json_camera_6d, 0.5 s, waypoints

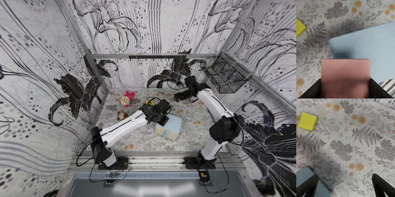R 266 -9 764, -19 23 96, 92 -30 25, 91. L 89 141 640, 32 29 90, 77 47 -43, 72. Camera 799, 0 -64 -77
{"right": {"position": [0.266, -0.009, 0.764], "rotation": [-0.348, -0.925, 0.149, 0.918, -0.305, 0.252], "gripper": 0.091}, "left": {"position": [0.089, 0.141, 0.640], "rotation": [0.551, -0.831, 0.070, 0.770, 0.475, -0.427], "gripper": 0.072}}

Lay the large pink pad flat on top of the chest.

{"right": {"position": [0.266, -0.009, 0.764], "rotation": [-0.348, -0.926, 0.148, 0.918, -0.305, 0.252], "gripper": 0.091}, "left": {"position": [0.146, 0.154, 0.633], "rotation": [0.551, -0.833, 0.056, 0.774, 0.484, -0.407], "gripper": 0.059}}
